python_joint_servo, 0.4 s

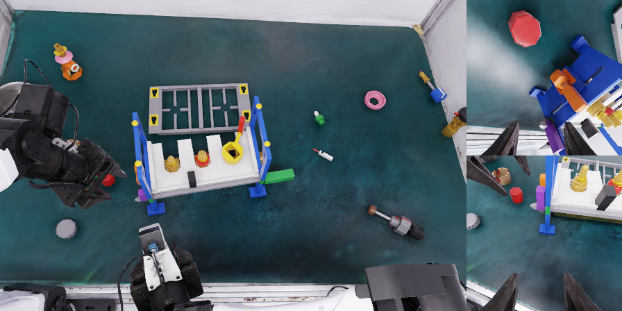R joints 94 111 74 -30 51 64, 101 118 97, 76 30 -58, 32 -94 -6, 49. L joints -6 76 51 -56 24 -56, 230 215 106, 11 -42 -90, 72 -59 36, 44. Camera -14 21 724, 44 -5 -90, -2 -100 5
right.servo_j([1.649, 1.946, 1.284, -0.520, 0.891, 1.115])
right.gripper.move(0.049)
left.servo_j([-0.099, 1.321, 0.886, -0.977, 0.411, -0.969])
left.gripper.move(0.044)

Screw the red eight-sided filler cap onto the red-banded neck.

right.gripper.move(0.050)
left.servo_j([-0.176, 1.378, 0.889, -0.888, 0.129, -0.714])
